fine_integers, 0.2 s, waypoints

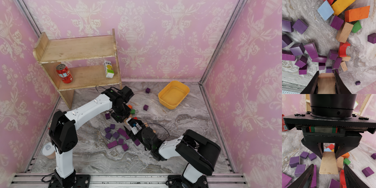R 273 6 137, 74 65 -18, 68 -71 18, 59. L 306 36 128, 7 -14 -99, 69 -71 15, 29. Camera -125 -60 886, 64 0 -77, 0 -100 0
27280,562,13654,-19573,-9586,-17536,5858,30628,3616,12795,27677,11130,231,2857

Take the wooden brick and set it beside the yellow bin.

27758,1106,14404,-19171,-9546,-17851,5380,30628,3616,12795,27678,11130,231,2239
